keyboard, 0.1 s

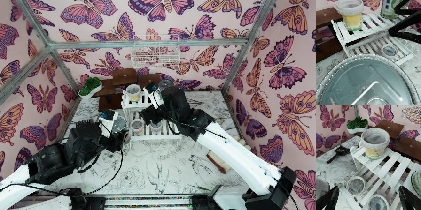R -44 464 376, -63 47 62, 70 0 71, 91. L -161 493 283, 37 50 78, 90 1 -43, 73. Camera 802, -1 77 64, 100 1 0

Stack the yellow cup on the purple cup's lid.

R> a10 r9 w7 e1 L> x5
